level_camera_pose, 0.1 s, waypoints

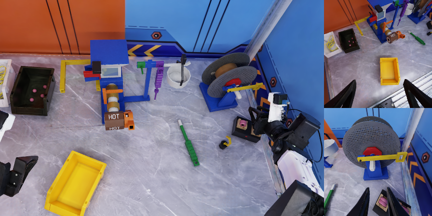R 423 678 423, -23 39 89, 97 7 23, 31. L -234 507 170, 24 73 64, 94 0 -34, 86. Camera 847, 12 85 51, 99 -14 0
R606670356477539589597507523031 L442627293524573564594500466086

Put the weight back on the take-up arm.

R604668349475542587596502527032 L442626292523573564594500466086
